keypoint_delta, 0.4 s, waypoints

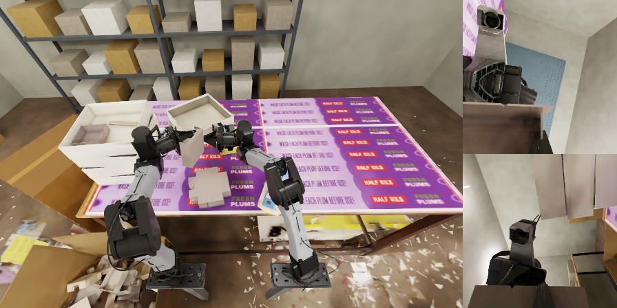R -137 579 583, -100 -9 -3, -8 98 -16, 0. L -156 509 547, 83 -2 56, -19 -95 26, 1. Camera 860, -2 76 65, 100 2 0

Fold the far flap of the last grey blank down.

R530508497499502501500502500 L500500500501504499499496501
